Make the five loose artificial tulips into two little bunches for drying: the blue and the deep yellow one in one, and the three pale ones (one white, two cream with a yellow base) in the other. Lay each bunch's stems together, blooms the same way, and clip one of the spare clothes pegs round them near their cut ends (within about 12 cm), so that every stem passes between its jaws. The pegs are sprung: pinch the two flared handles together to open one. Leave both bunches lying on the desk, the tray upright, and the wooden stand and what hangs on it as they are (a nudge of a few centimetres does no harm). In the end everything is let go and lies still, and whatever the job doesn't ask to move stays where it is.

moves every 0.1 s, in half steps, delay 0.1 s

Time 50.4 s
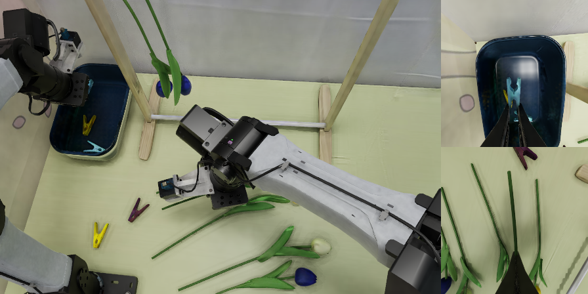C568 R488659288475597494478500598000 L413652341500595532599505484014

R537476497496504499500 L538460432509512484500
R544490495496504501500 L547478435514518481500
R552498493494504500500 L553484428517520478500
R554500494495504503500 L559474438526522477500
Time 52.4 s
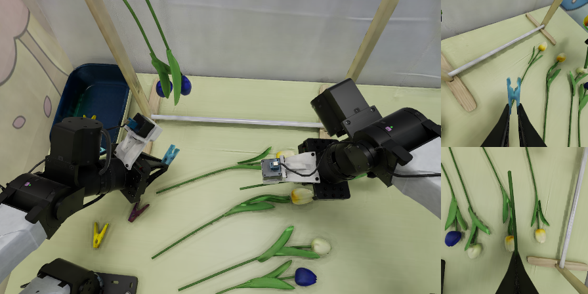C568 R529649290463593502494495600000 L466652299562570536566479428014

R529500486491500510500 L576468504517516478500
R540500487491502510500 L595468498518524476500
R529502488491500508500 L570466505515516479500
R526502485491500508500 L569462508517516478500
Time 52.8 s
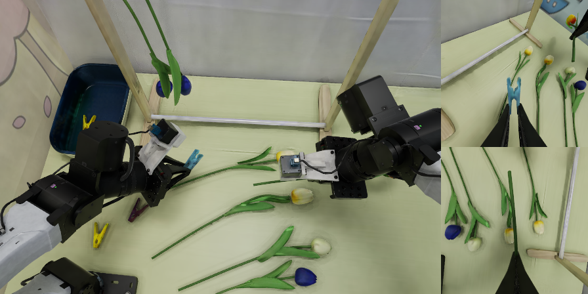C568 R535648291461592504497494600000 L477653297569565531557478421014

R529500486491500510500 L578460505518518476500
R538498485490502512500 L597466498518524476500
R527500485491502510500 L573466501515518479500
R524500482491500510500 L574462506516518476500
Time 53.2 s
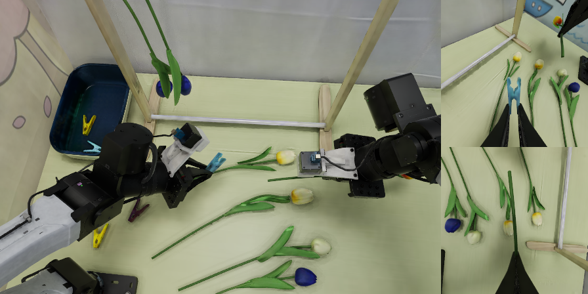C568 R542647292458591506501494600000 L488654296575561525547478414014

R526500483490498512500 L582456506519520472500
R536500484490502512500 L599458503520526470500
R526502485491500510500 L578454505518520474500
R522500484490498512500 L582442513520518470500
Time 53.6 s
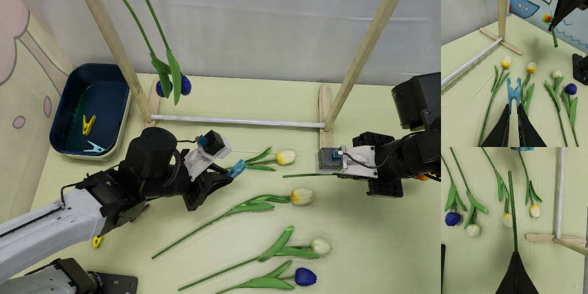C568 R549646292456590508504493600000 L498657294580557518536478409014

R526498483490498512500 L591436515523520467500
R536496486490502514500 L610442511523526467500
R523498486490500512500 L583444511520520470500
R521496487492498512500 L583442511520520469500
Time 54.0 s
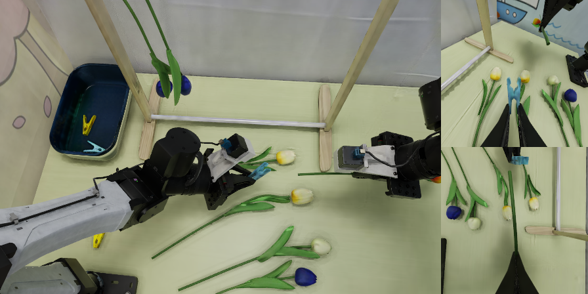C568 R555646292454589508506494600000 L509657293586550512526480405014

R524494491494498513500 L589442510523522467500
R534492492493502515500 L606450508523528467500
R521492494492500512500 L581450508519522472500
R518490495491498514500 L579448508520522470500
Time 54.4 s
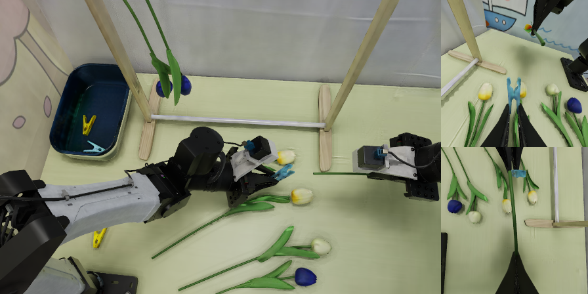C568 R562645291453588510509494599000 L521658293590543506515482403014

R522490496491498514500 L586448507523524467500
R532492497491502516500 L603456506523530467500
R523496494491500514500 L578458505519524472500
R518494495491498514500 L576454504520524470500
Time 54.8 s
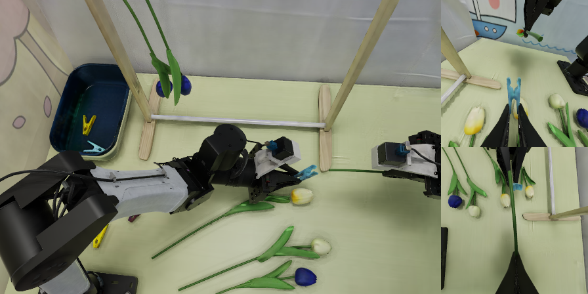C568 R568644291451586511510494599000 L533659294594535498503486401014

R523492494493500517500 L581452502522526469500
R532490497493502517500 L600460501522528469500
R522494496491502514500 L574464498518522474500
R524494497493500517500 L556482501515520477500
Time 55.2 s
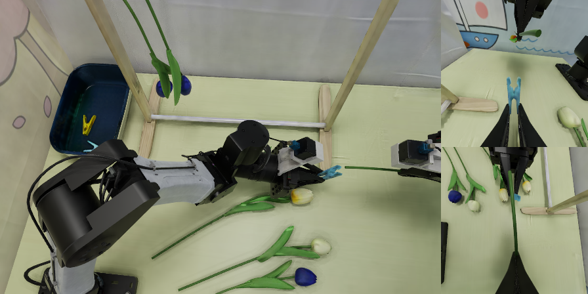C568 R574643292449585512513493599000 L545660294596527490492492401014

R528492496492500519500 L543496505515516479500
R526494496492502519500 L538496507512512481500
R513500498493500517500 L524484503511510485500
R497506497491498516500 L516462501511508485500
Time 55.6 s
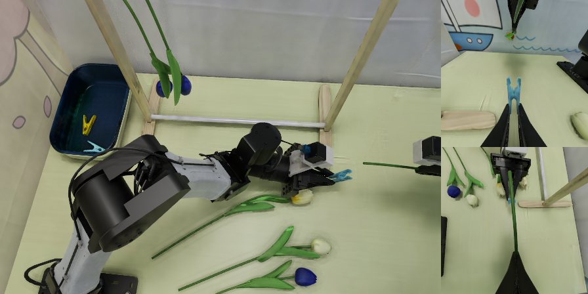C568 R581643292447584514514493599000 L549666294596525486487493401014

R479514500491500516500 L517450505512506483500
R470520501491500514500 L515454505509506484500
R466522502491502514500 L513456504509504486500
R468520501492502512500 L513460504508504488500
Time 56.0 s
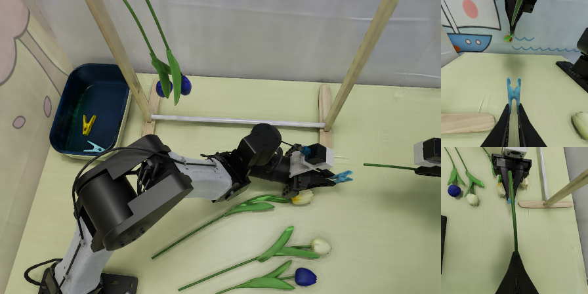C568 R579645292446583512513494599000 L549665294596523485486495401014

R472514502494504513500 L513462504508504488500
R474514503495504511500 L513462504508504488500
R470514501493504510500 L513462506508504488500
R468512501495502511500 L513462506508504488500
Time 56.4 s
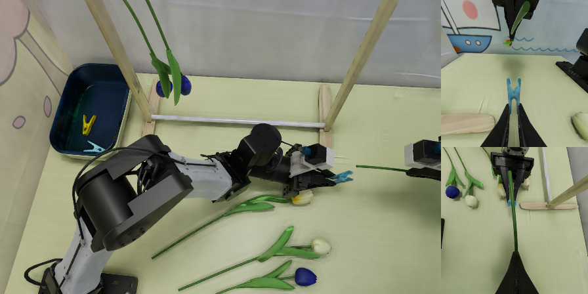C568 R577647292445583511513495599000 L549664294596523485486495401014

R470510501495504511500 L513462506507504490500
R473510500495504511500 L513462506507504490500
R477506499495504511500 L513464506507504490500
R480504498495502511500 L511464505507504490500
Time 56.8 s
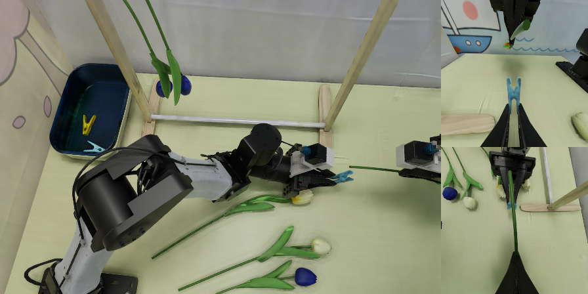C568 R575649293445583512513495599000 L549664294596523485486496401014

R482502499495502511500 L511464505507504490500
R482500497493502510500 L511464505507504490500
R482500497493502510500 L511464505505504489500
R483500495493502510500 L511464504505504489500
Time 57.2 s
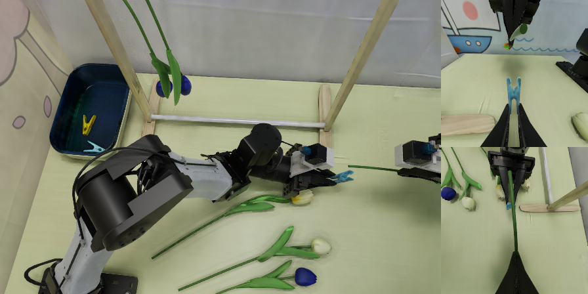C568 R575649293445583512513494599000 L549664294596523485485496401014

R483500495493502510500 L509468505505504491500
R483500495493502510500 L507472504505502491500
R483500495493502510500 L509472505505502491500
R483500495493502510500 L509472505505502491500
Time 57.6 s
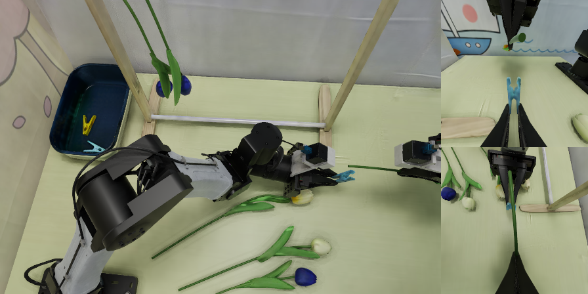C568 R575649293445583512513494599000 L550663294596522484485496401014

R485502495493502508500 L507474504504502493500
R489502495494502506500 L507474504504502493500
R494504494494502506500 L507474504504502493500
R496504493494500505500 L507474504504502493500
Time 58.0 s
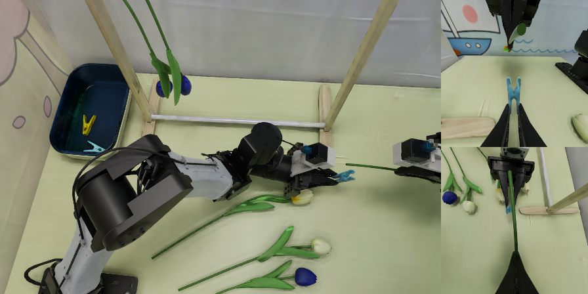C568 R573648293443581512514495599000 L550663294596522484485497401014

R496504493494500505500 L507474504504502493500
R496506493495500503500 L507476504504502493500
R498506493495500503500 L505480504504502495500
R498506493493500502500 L501486502
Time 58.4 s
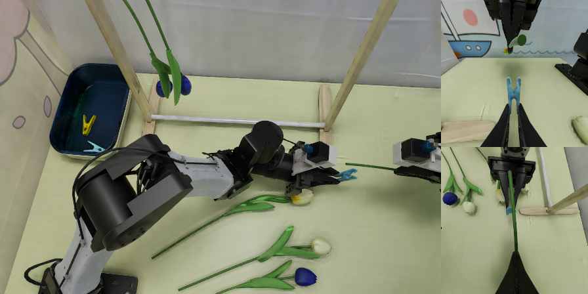C568 R573648293443581512514495599000 L551661294597520484484498401014

R497504495495500503500 L501488502
R497504495495500503500 L499490502
R497504495495500503500 L499490502
R498504493495500503500 L499490504
R498504493495500503500 L499490504
R497504495 L501490502
R497504495 L501490502
R499514491487502494500 L499496502
R499526489477504485500 L500500500500500500500
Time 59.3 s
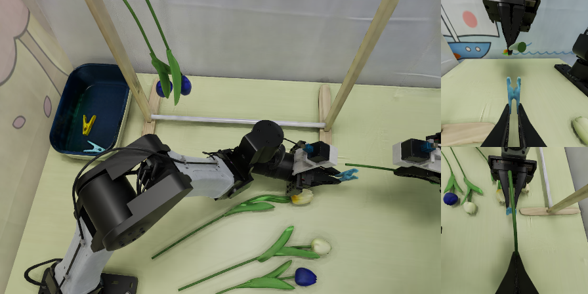C568 R573648293442581512514496599000 L551661294597520483483498401014

R501524490479504485500
R507522492483504488500
R512530493483504493500
R511540493480502498500
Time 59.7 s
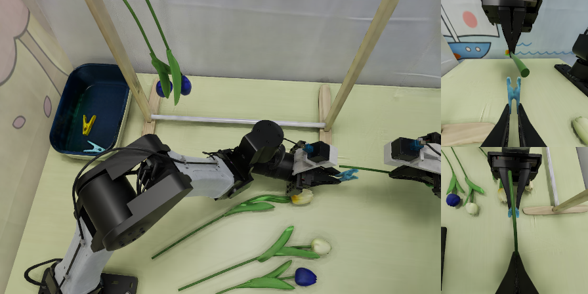C568 R571650292446584507515502599000 L551661294597520483483498401014

R509546492477502499500
R509544492479500500500
R509536492482500499500
R509526492488500498500
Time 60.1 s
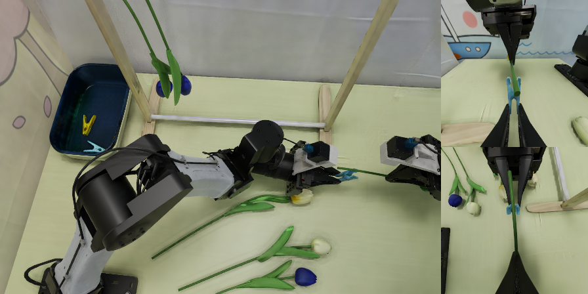C568 R571655292443582499516511598000 L551661294597520483483498401014

R509524492489500496500
R509526492489498496500
R509530492486498498500
R509532492484498499500
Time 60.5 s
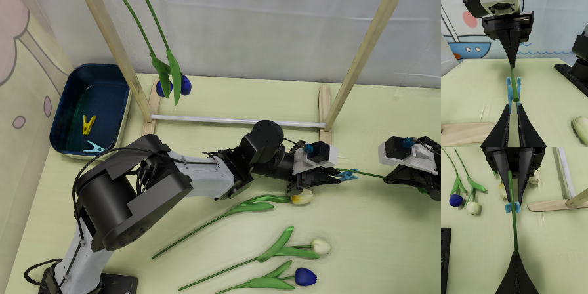C568 R571658292443582496516515598000 L551661294597520483483498401014

R508526494488498498500
R508518494492498498500
R510512495495498496500
R509510497495498494500
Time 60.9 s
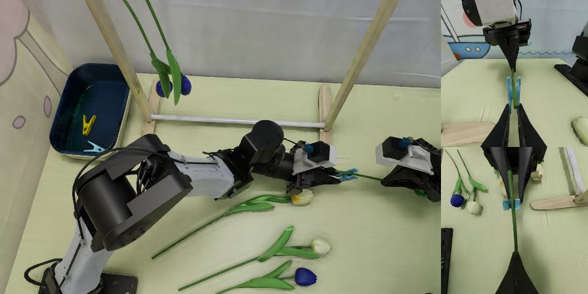C568 R571660291442581494516519597000 L551661294597520483483498401014

R509510497495498494500
R509510497495498494500
R509510497495498496500
R507510496495498496500
R507508496
R507506498
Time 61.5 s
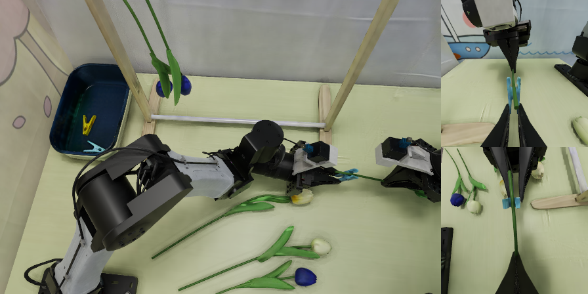C568 R572660291442581493515520597000 L551661294597520483483498401014

R507506498
R507506498
R507506498
R507506498
R507506498
R505504497
R504500499
R504500499
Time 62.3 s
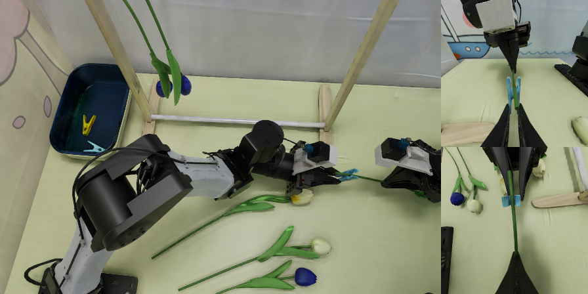C568 R572661291442581492515521597000 L551661294597520483483498401014

R504500499
R504500499
R504500499
R504500499
R504500499
R502500499501500498516
R502500499501500498516
R500498500500500500512
hold
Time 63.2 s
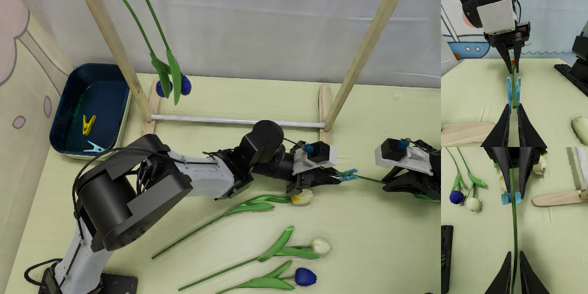C568 R573661290444582491515521597015 L551661294596520483483498401014

R498498501
R498496501
R504468501
R511438499
R506406500
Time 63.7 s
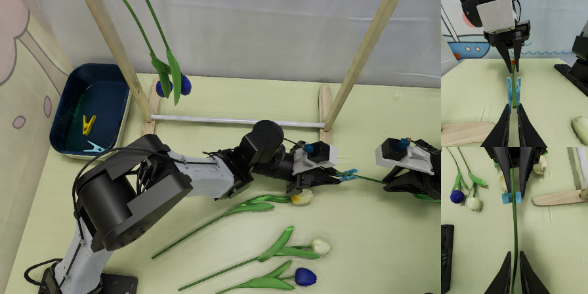C568 R574658291444583491515521597015 L551661294596520483483498401014

R495390494
R461414471500498500505
R433444452503498497505
R418472441501498496500
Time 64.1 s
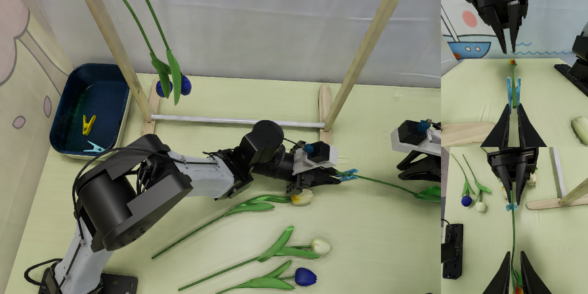C568 R572646291446584493514517597020 L551661294596520483483498401014

R417490443501498496506
R424502456504502495506
R422508461508502494500
R446506479510506495500
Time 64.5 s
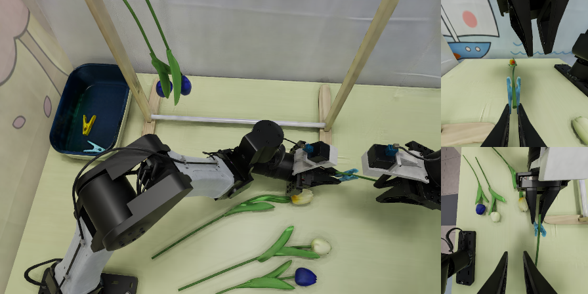C568 R558645281449586489509518598025 L551661294597520483483498401014

R446504484510504495500
R443508482510502495500
R425512471510496495500
R445506481511500497500
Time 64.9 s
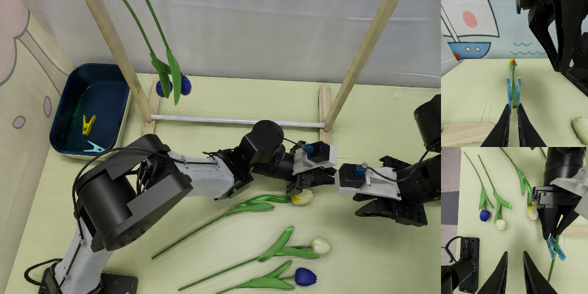C568 R549647275454588488505516599025 L551661294597520483483498401014

R446504486511500497500
R440508484511498497500
R423512470512490495500
R445508481511496499500
